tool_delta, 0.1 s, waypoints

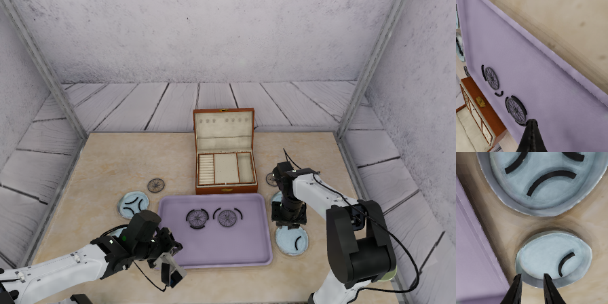R 192 811 393, 2 100 -3, 99 -2 -13, 24. L -141 805 322, 56 76 34, -65 65 -39, 0. Camera 869, 1 75 66, 100 -1 0

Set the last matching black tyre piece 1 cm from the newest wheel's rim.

R487535496502502521501 L500499499500500500500
